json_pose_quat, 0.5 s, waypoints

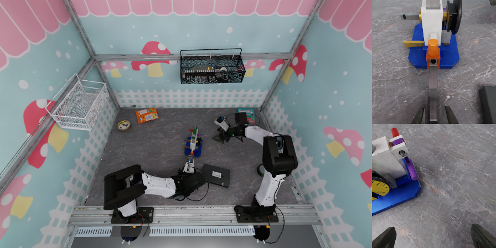R 433 -154 82, 33 70 -64, 85 -52 -13, 84. L 229 19 61, 85 -16 -50, -19 -98 0, 22. Camera -125 46 876, 63 -1 -78, -1 -100 0
{"right": {"position": [0.433, -0.154, 0.082], "rotation": [0.258, -0.802, -0.420, -0.338], "gripper": 0.084}, "left": {"position": [0.229, 0.019, 0.061], "rotation": [0.047, 0.863, -0.084, 0.497], "gripper": 0.022}}

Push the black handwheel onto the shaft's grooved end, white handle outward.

{"right": {"position": [0.476, -0.273, 0.075], "rotation": [0.130, -0.945, -0.153, -0.257], "gripper": 0.085}}
